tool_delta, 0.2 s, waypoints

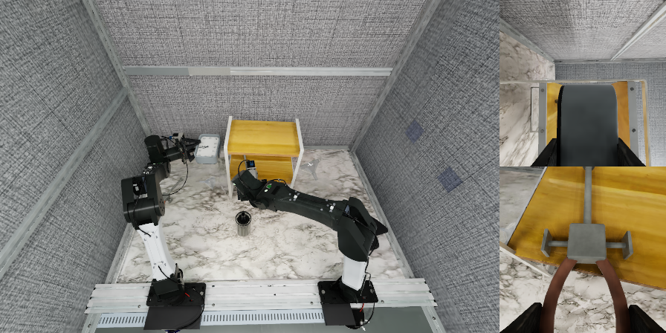R 11 703 492, -12 67 74, 99 0 16, 71. L -216 644 664, 89 2 46, 2 -100 0, 46. Camera 882, 1 76 65, 100 -1 0

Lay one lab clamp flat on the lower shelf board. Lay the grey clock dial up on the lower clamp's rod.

R500500500499501499460 L500499500501501500454
